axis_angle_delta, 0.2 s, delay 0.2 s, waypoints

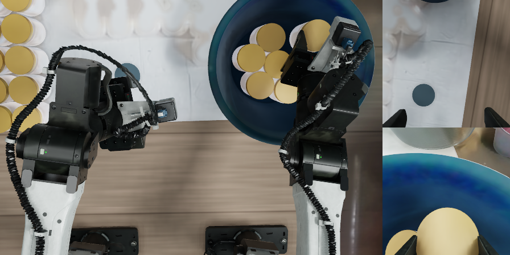R 465 -266 166, 76 -19 -62, -24 -97 0, 54. L 346 56 173, 8 -43 -90, -98 -17 0, 75. Camera 431 -17 855, -18 -3 -98, 0 -100 3

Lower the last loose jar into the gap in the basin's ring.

right position: -0.3 0.7 -3.9; rotation: 0.44 0.90 0.02 1.5; gripper: 4.3
left position: 0.0 0.1 0.0; rotation: 0.68 -0.59 -0.42 0.3; gripper: 7.4
